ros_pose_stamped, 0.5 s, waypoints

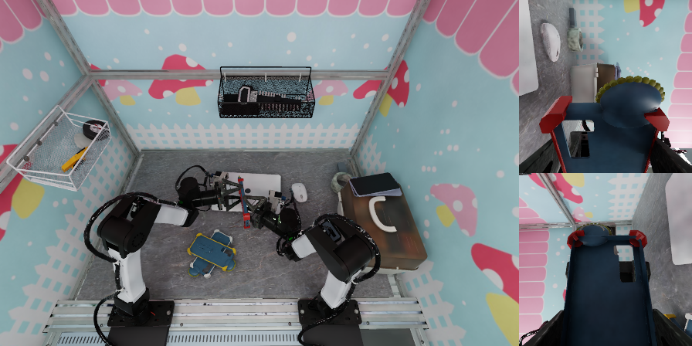R 321 -31 172, 60 80 0, -1 1 -100, 79. L 368 -7 172, 17 -98 -1, 2 -1 100, 79. Camera -115 -71 896, 63 -1 -78, -1 -100 1
right_pose: {position: {x: 0.3209, y: -0.0306, z: 0.1723}, orientation: {x: -0.668, y: 0.227, z: -0.220, w: 0.674}}
right_gripper: {position: 0.0793}
left_pose: {position: {x: 0.3682, y: -0.0066, z: 0.1720}, orientation: {x: 0.708, y: 0.069, z: 0.054, w: 0.701}}
left_gripper: {position: 0.0794}

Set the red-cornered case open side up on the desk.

right_pose: {position: {x: 0.3209, y: -0.0306, z: 0.1721}, orientation: {x: -0.670, y: 0.226, z: -0.221, w: 0.672}}
right_gripper: {position: 0.0727}
left_pose: {position: {x: 0.3681, y: -0.0067, z: 0.1721}, orientation: {x: 0.708, y: 0.070, z: 0.053, w: 0.701}}
left_gripper: {position: 0.0998}
